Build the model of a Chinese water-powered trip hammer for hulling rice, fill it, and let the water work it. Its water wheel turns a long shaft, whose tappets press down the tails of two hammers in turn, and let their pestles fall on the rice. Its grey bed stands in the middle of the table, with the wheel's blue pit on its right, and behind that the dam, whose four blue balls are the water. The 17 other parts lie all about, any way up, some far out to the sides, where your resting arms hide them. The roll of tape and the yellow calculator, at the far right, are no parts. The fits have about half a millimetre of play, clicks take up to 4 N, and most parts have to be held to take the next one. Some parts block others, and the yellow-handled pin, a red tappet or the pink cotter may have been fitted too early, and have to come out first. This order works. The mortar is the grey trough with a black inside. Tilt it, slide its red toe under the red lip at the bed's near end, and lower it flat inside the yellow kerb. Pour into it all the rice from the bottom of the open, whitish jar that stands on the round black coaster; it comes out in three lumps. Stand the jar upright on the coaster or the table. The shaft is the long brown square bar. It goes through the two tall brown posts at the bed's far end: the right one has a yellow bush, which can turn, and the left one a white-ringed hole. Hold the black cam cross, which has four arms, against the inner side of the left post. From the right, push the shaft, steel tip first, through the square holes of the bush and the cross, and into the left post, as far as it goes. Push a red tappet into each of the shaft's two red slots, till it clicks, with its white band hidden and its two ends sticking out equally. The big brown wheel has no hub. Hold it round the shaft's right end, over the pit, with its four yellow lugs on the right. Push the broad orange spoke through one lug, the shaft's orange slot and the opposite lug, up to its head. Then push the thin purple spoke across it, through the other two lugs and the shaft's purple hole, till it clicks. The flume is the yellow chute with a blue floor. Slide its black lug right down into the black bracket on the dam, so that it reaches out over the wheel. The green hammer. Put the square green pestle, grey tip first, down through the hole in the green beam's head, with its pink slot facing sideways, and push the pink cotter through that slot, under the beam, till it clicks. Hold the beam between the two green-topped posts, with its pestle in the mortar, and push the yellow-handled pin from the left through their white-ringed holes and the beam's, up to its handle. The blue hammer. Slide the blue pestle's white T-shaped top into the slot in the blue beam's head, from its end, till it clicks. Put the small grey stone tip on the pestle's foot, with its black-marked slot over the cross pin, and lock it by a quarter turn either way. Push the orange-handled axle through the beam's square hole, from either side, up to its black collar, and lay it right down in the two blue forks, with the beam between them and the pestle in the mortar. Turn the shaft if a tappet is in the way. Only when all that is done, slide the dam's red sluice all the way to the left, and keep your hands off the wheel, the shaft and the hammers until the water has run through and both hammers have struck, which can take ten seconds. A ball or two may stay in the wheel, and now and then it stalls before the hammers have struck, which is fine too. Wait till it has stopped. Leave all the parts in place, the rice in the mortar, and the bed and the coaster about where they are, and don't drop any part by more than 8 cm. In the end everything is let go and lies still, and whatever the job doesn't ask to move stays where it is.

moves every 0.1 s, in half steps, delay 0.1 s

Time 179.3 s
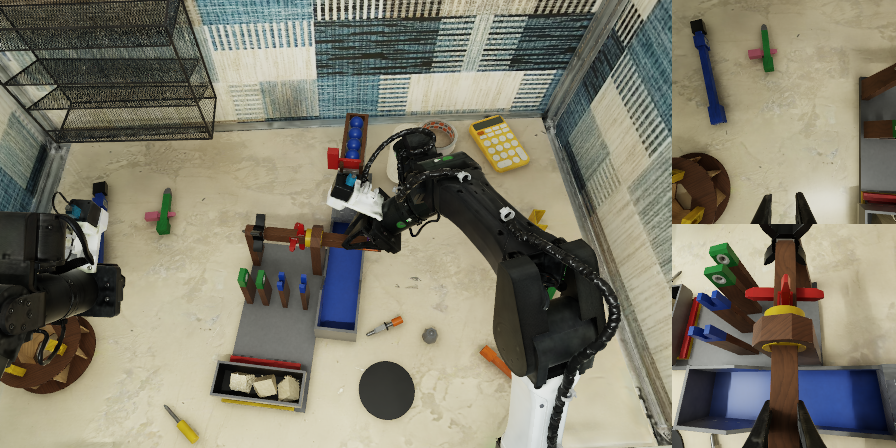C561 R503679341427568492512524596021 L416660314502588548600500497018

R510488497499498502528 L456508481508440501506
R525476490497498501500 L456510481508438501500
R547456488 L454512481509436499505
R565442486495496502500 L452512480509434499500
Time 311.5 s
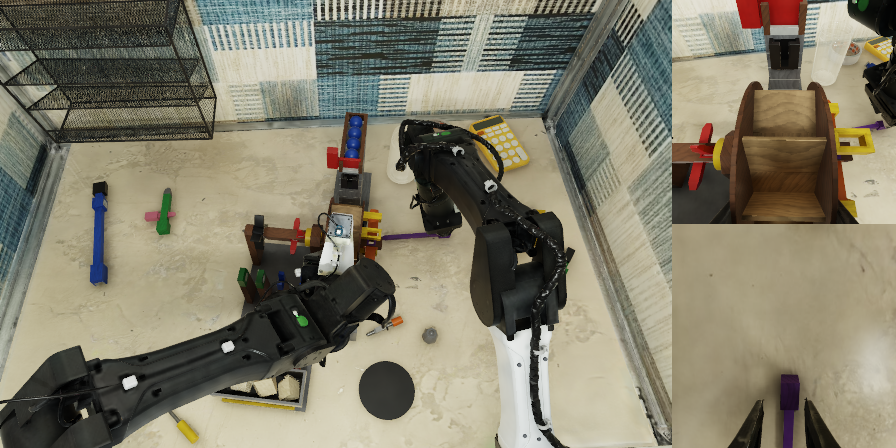C561 R553699359529596501508499400030 L501671330510557582599501488059

R537400469507464505500
R539406476511458506500
R539420480512452507500
R529440479511444506500
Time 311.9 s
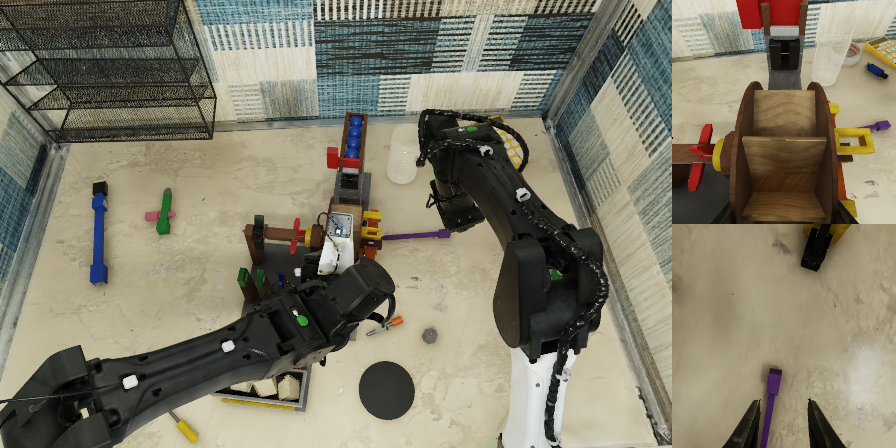C561 R558688355527596508523502403034 L501671330510557582599501488059

R519446488514440507500
R504456501518436509500
R495466507519436507500
R489474513521434508500
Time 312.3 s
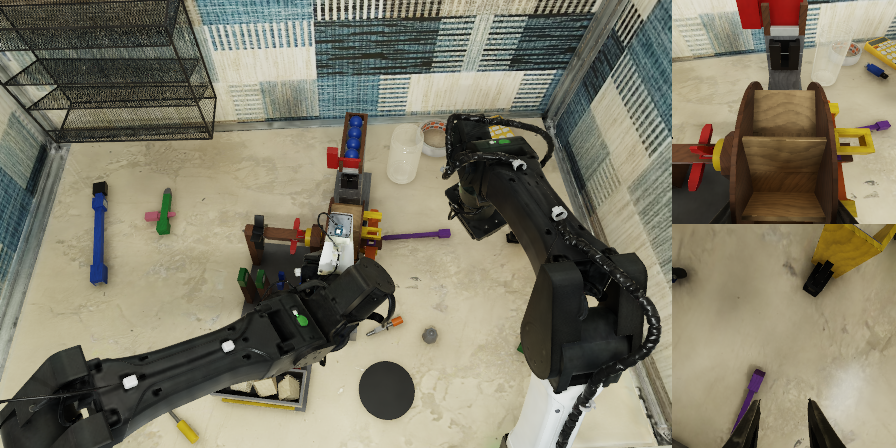C561 R563684352523596517546504412034 L501671330510557582599501488059

R487476517523436508500
R487476517523436506500
R486472520525436507500
R483472522527434508500
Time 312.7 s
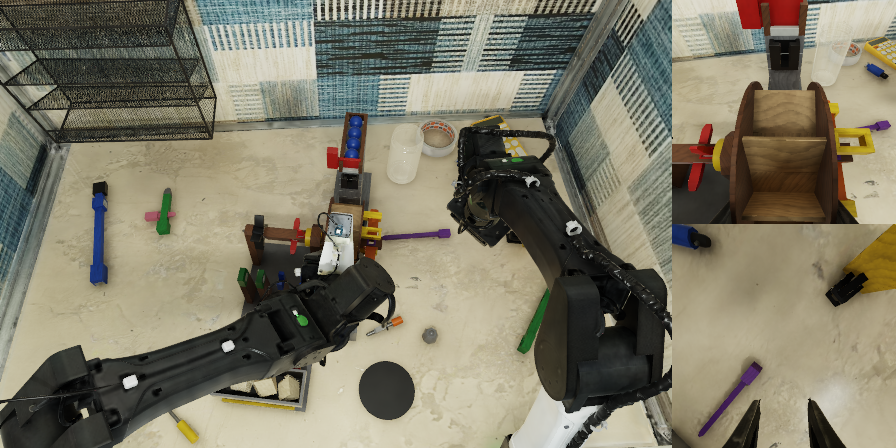C561 R563686351515596525569508428034 L501671330510557582599501488059

R483472522527434508500
R482472519529434509500
R480470520529434509500
R480468520530434507500
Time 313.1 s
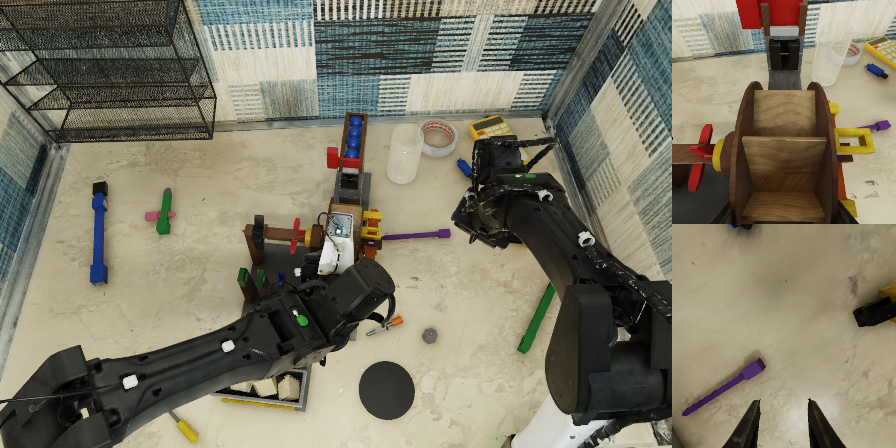C561 R563688352504594533585514450034 L501671330510557582599501488059

R480466520530434507500
R479466518531434507500
R477466515531432507500
R477466515531432507500
